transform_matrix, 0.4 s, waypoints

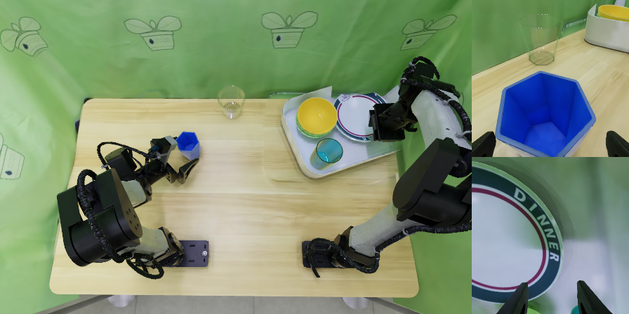R 340 -348 80, 7 1 -100, -100 -3 -7, 42. L 288 207 61, 66 -69 -30, -71 -70 4, 94. Camera 21 44 830, 31 1 -95, 1 -100 -1
right matrix: 0.029 -0.997 0.067 0.340 -1.000 -0.028 0.008 -0.348 -0.006 -0.067 -0.998 0.080; gripper: 0.042
left matrix: 0.238 -0.714 0.659 0.288 -0.182 -0.699 -0.692 0.207 0.954 0.045 -0.297 0.061; gripper: 0.094

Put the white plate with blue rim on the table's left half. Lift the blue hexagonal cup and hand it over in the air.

right matrix: 0.071 -0.994 0.085 0.341 -0.997 -0.071 0.011 -0.351 -0.004 -0.086 -0.996 0.026; gripper: 0.041
left matrix: 0.252 -0.712 0.655 0.306 -0.242 -0.702 -0.670 0.197 0.937 0.010 -0.350 0.030
